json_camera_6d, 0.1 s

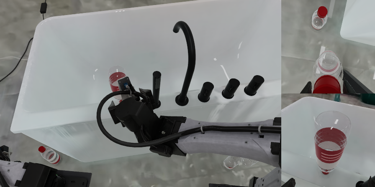R -42 14 638, -32 -49 81, 91 -40 12, 91. L -529 339 881, 11 17 98, 91 -42 -3, 38. Camera 1285, -4 -56 -83
{"right": {"position": [-0.042, 0.014, 0.638], "rotation": [-0.261, -0.778, -0.572, 0.910, -0.395, 0.122], "gripper": 0.091}, "left": {"position": [-0.529, 0.339, 0.881], "rotation": [-0.410, -0.889, 0.205, 0.905, -0.424, -0.026], "gripper": 0.038}}

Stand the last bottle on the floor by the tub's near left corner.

{"right": {"position": [-0.047, 0.009, 0.640], "rotation": [-0.228, -0.785, -0.576, 0.911, -0.380, 0.157], "gripper": 0.092}, "left": {"position": [-0.507, 0.354, 0.912], "rotation": [-0.374, -0.895, 0.242, 0.918, -0.394, -0.038], "gripper": 0.028}}
